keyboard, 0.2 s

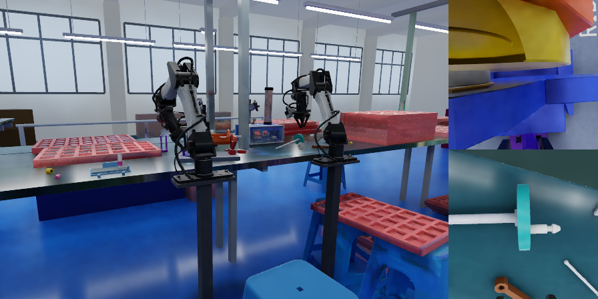R 463 167 1672, 11 99 10, 74 -15 66, 27. L -186 229 1292, 42 91 3, 11 -2 -99, 19. Camera 288, 0 18 98, 100 0 0

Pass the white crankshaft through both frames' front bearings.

R> x1 L> d2 f1 w1
